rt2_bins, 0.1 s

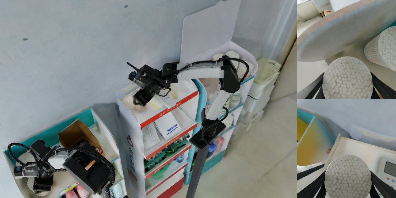R 290 -106 200, 56 17 -81, 27 -96 -2, 76. L 312 452 71, 32 47 -82, 84 -54 1, 77. Camera -357 443 1097, 50 -47 -73, -69 -73 0

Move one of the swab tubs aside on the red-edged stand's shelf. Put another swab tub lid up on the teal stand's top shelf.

0 128 128 128 128 128 128 91 129 129 128 128 127 128 93
